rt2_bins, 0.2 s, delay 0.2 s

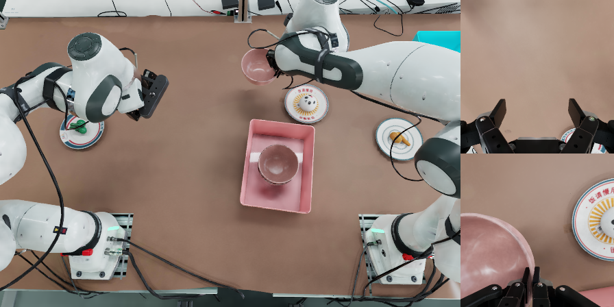R 533 -120 205, 9 16 -98, -44 -88 -18, 7. L 393 301 253, 17 -8 -98, -87 45 -19, 88. Camera -44 25 1046, 32 2 -95, 1 -100 -2

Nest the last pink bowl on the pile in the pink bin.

0 105 123 128 128 128 149 255 128 128 128 128 128 128 0
